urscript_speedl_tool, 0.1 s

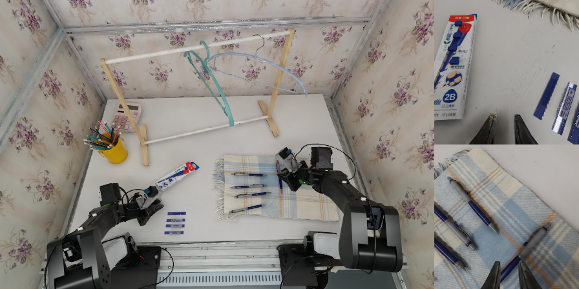R 228 851 412, -50 74 45, 71 5 70, 21. L -239 891 310, 66 63 42, 55 -1 -83, 21. Camera 923, -2 84 54, 100 2 0

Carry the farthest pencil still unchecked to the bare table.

speedl(in_tool([-0.016, 0.036, 0.109, 1.28, 0.19, -1.21]), a=5) # right
rq_move(171) # right
speedl(in_tool([0.000, 0.000, 0.000, 0.00, 0.00, 0.00]), a=5) # left
rq_move(194) # left
